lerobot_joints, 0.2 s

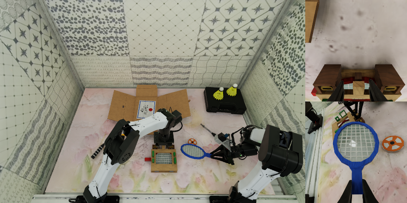R joints -24 103 47 -68 -54 -104, 208 -253 70, 2 87 -49, 88 -25 -41, 16. L joints -47 128 103 -69 4 -48, 271 -2 39, -13 0 -99, 1 -100 -1, 38. Camera -109 49 882, 64 1 -77, 0 -100 0
{"right_j1.pos": -24.4, "right_j2.pos": 103.1, "right_j3.pos": 46.6, "right_j4.pos": -68.1, "right_j5.pos": -53.8, "right_j6.pos": -104.1, "right_grip.pos": 17, "left_j1.pos": -46.8, "left_j2.pos": 128.4, "left_j3.pos": 102.9, "left_j4.pos": -69.2, "left_j5.pos": 4.2, "left_j6.pos": -47.6, "left_grip.pos": 42}

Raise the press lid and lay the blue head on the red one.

{"right_j1.pos": -24.4, "right_j2.pos": 103.1, "right_j3.pos": 46.6, "right_j4.pos": -68.1, "right_j5.pos": -53.8, "right_j6.pos": -104.1, "right_grip.pos": 0, "left_j1.pos": -47.0, "left_j2.pos": 127.5, "left_j3.pos": 101.7, "left_j4.pos": -68.0, "left_j5.pos": 4.2, "left_j6.pos": -47.8, "left_grip.pos": 42}
